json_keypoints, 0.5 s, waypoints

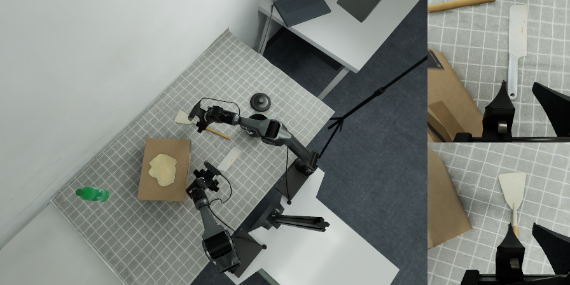R 545 -108 62, 39 11 -91, 27 -96 0, 42. L 306 75 64, 2 -41 -91, -100 -5 0, 54. Camera 184 188 1273, 18 -20 -96, -74 -67 0
{"right": {"points": [498.3, -121.6, 171.3, 536.6, -78.4, 61.6, 553.5, -138.2, 61.6]}, "left": {"points": [303.6, 124.4, 172.9, 269.2, 73.1, 63.5, 343.1, 77.1, 63.5]}}

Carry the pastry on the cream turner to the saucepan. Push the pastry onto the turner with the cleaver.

{"right": {"points": [508.9, -119.4, 150.1, 547.8, -78.1, 40.6, 563.3, -132.8, 40.2]}, "left": {"points": [305.4, 114.4, 149.6, 273.9, 63.6, 40.0, 342.1, 67.4, 40.0]}}
